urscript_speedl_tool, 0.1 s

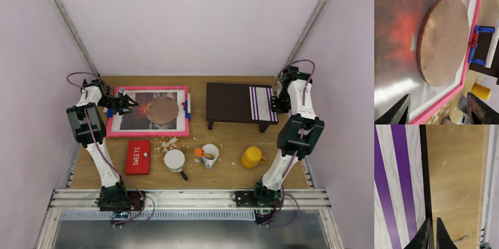R 433 796 538, 14 99 5, 99 -13 -11, 0. L -275 852 608, 77 61 20, 59 -79 15, 45. Camera 950, 0 86 51, 100 0 0

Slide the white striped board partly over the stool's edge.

speedl(in_tool([-0.002, -0.074, -0.003, 0.00, 0.00, 0.00]), a=5) # right
rq_move(255) # right
speedl(in_tool([0.000, 0.000, 0.000, 0.00, 0.00, 0.00]), a=5) # left
rq_move(125) # left
